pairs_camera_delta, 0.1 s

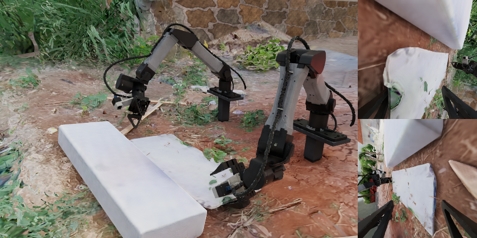R -169 3 1332, 9 81 -58, -40 56 73, 93. L 123 208 940, -71 40 58, -35 -91 20, 93. Camera 550, 0 -94 -33

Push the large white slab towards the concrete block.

L: position x=-9 y=-13 z=-13 rotation rx=-1.9 ry=-0.7 rz=+3.1
